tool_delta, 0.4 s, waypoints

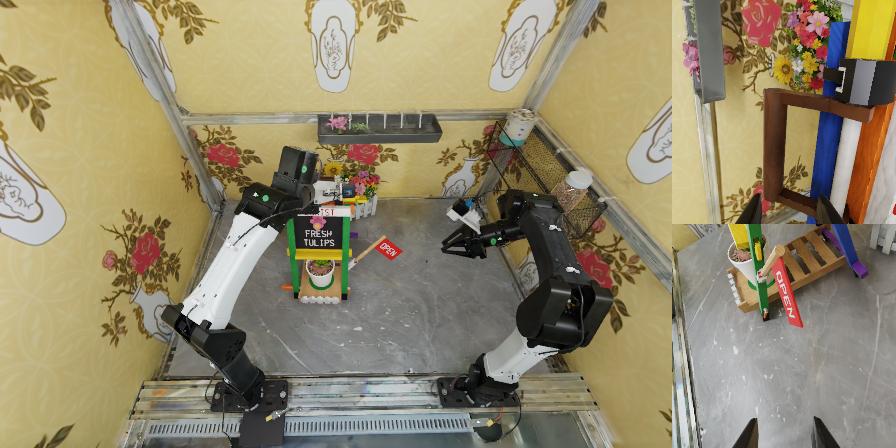R 294 621 448, -78 61 13, 37 29 88, 31. L -66 477 533, 14 55 82, 3 83 -56, 33. Camera 889, -1 76 65, 100 1 0

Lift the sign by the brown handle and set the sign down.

R500500500500500500501 L502491521505498506499
